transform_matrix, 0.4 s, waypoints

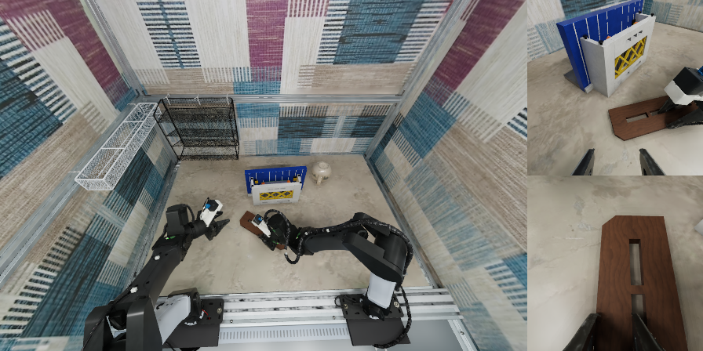R 269 66 17, 40 60 -69, 83 -55 1, 31. L 292 215 131, 58 -67 -46, -75 -66 0, 42. Camera -46 56 799, 63 -1 -77, -3 -100 -1
right matrix: 0.379 0.834 0.402 0.269 0.580 -0.552 0.599 0.066 0.721 0.007 -0.693 0.017; gripper: 0.031
left matrix: 0.303 -0.753 0.585 0.292 -0.352 -0.658 -0.666 0.215 0.886 -0.004 -0.464 0.131; gripper: 0.042

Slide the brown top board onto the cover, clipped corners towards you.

right matrix: 0.370 0.843 0.390 0.270 0.589 -0.538 0.603 0.063 0.718 0.007 -0.696 0.051; gripper: 0.000
left matrix: 0.300 -0.753 0.586 0.292 -0.352 -0.658 -0.665 0.215 0.887 -0.006 -0.462 0.131
